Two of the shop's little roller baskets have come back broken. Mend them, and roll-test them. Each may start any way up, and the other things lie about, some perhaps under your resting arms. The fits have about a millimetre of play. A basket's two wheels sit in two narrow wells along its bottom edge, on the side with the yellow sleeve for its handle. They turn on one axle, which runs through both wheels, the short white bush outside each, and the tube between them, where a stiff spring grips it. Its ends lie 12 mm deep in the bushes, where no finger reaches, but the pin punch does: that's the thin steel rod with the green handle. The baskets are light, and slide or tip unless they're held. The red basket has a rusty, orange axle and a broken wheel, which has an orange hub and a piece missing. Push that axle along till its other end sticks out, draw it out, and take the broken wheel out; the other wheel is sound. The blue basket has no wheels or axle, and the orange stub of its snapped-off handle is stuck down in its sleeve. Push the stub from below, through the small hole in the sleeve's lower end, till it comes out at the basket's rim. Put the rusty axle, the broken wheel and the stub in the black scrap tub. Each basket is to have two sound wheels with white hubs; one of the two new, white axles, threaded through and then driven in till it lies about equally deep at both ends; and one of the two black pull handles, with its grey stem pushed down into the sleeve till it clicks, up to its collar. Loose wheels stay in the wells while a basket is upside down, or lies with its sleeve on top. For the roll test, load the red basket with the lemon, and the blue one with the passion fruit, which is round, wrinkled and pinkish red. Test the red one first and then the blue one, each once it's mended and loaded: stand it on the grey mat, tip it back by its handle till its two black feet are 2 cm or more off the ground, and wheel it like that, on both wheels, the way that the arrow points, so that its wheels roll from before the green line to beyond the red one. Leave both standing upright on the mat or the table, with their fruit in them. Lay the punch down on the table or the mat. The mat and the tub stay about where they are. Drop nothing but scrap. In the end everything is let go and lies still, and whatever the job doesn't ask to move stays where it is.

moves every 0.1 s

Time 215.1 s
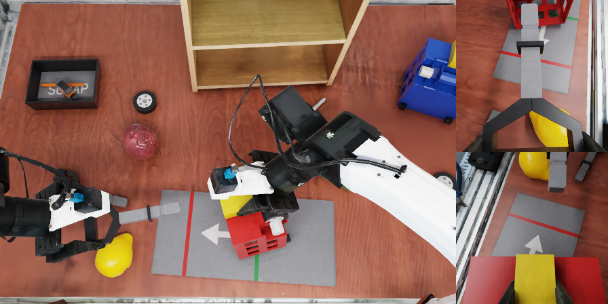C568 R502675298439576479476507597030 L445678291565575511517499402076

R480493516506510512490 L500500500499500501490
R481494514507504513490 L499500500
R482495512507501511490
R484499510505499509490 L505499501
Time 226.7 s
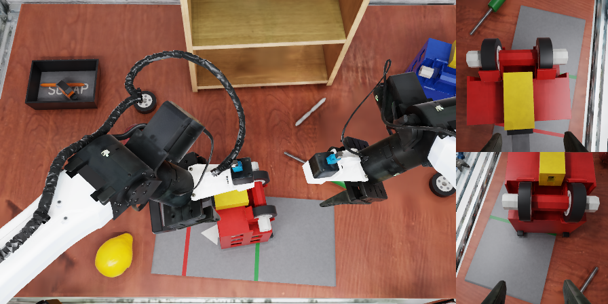C568 R537672304435575485480502598050 L493670298549587503514495401053

R496488498501502508500 L503502512504496502500
R495487498501502508500 L503501511504496501500
R495487498501502508500 L502501511504497501500
R495487498501502508500 L502502510504497502500
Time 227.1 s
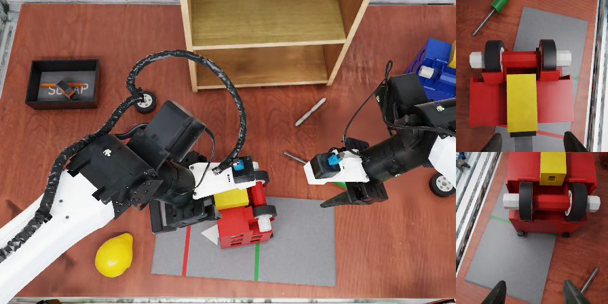C568 R537672303434574485480502598050 L493670299549587504515497401053

R495488498501502507500 L502502508503497502500
R495490499501501506500 L501501506502498501500
R497494500501501504500 L500500504
R498498501 L500500502
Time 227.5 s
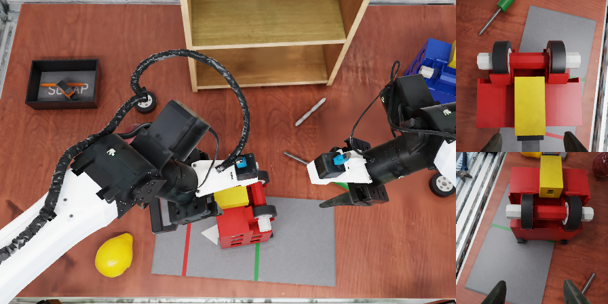C568 R536669303430570487481500598050 L494670301548587507517499401053

hold
hold
hold
hold
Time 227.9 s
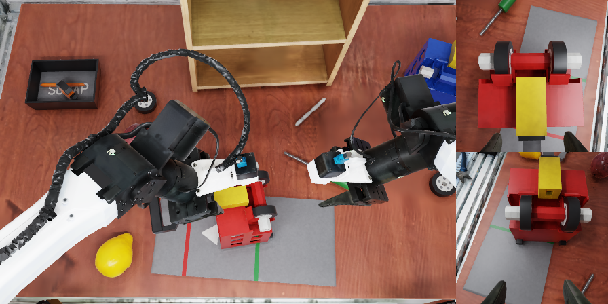C568 R535669303430570487481499598050 L494670301548587508517499401053

hold
hold
hold
L505502501501500499500
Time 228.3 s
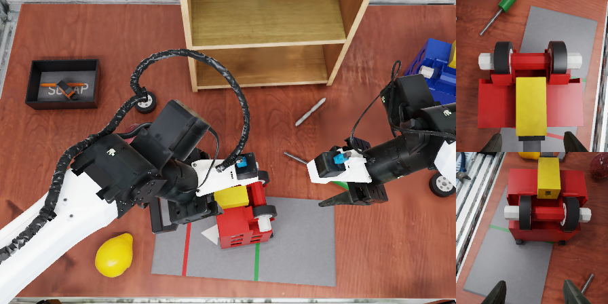C568 R535669303430570487481499598050 L494670301548587508517499401053

L511504502502501498500
L513509503
L513514501
L510517500
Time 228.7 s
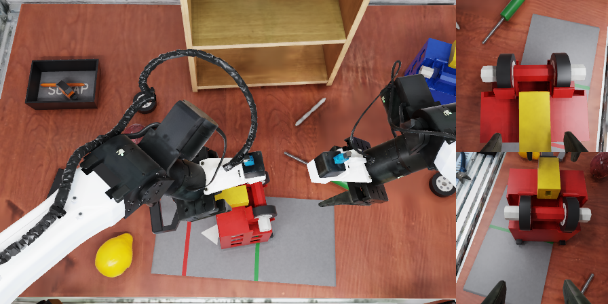C568 R535669303430570487481499598050 L498672303550586509516501401053

L507518499
L506517499
L504513499
L503512499
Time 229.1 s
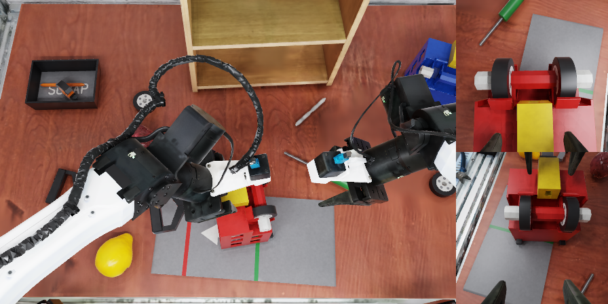C568 R535669303430570487482499598050 L500675303550586509516501401053

L503512498
L503514498
L503516497
L501513497
